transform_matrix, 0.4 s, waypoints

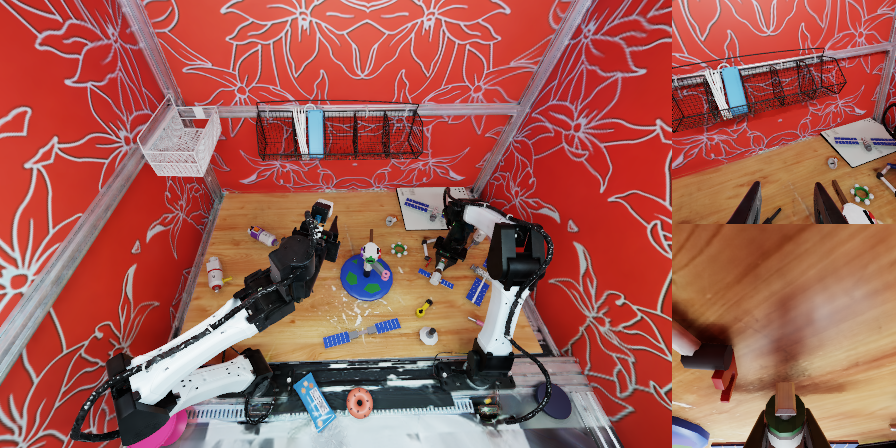R 333 -290 44, -23 16 -96, -55 -84 -1, 23. L 266 102 385, 95 -31 -4, -31 -94 -12, 36. Camera -148 96 863, 64 -2 -77, -3 -100 1
right matrix: 0.804 -0.547 -0.234 0.333 -0.523 -0.837 0.159 -0.290 -0.283 -0.005 -0.959 0.044; gripper: 0.023
left matrix: 0.005 -0.315 0.949 0.266 -0.123 -0.942 -0.312 0.102 0.992 -0.115 -0.044 0.385; gripper: 0.036

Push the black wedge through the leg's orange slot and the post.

right matrix: 0.778 -0.581 -0.238 0.331 -0.553 -0.814 0.178 -0.290 -0.297 -0.007 -0.955 0.038; gripper: 0.000
left matrix: 0.062 -0.463 0.884 0.280 -0.357 -0.837 -0.414 0.138 0.932 -0.290 -0.217 0.368
